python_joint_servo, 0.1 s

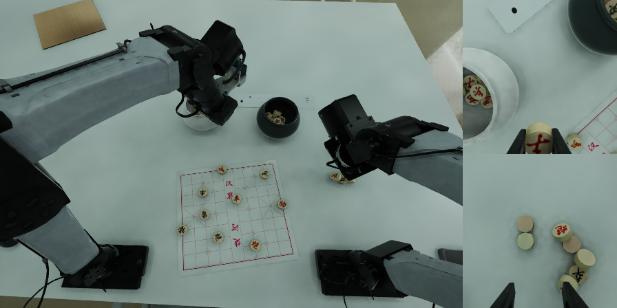R joints 21 80 46 -46 30 83, 263 -298 83, 32 -40 -86, -88 -45 -12, 45. L joints -37 114 98 -57 0 0, 358 34 123, 22 -18 -96, -61 -79 0, 25. Camera 58 -3 561, 40 1 -92, 2 -100 -1
right.servo_j([0.371, 1.395, 0.804, -0.802, 0.519, 1.445])
right.gripper.move(0.045)
left.servo_j([-0.649, 1.997, 1.717, -0.999, 0.004, -0.004])
left.gripper.move(0.025)

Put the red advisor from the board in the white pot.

right.servo_j([0.337, 1.363, 0.735, -0.789, 0.607, 1.663])
right.gripper.move(0.046)
left.servo_j([-0.568, 2.062, 1.802, -1.037, -0.002, -0.031])
left.gripper.move(0.014)
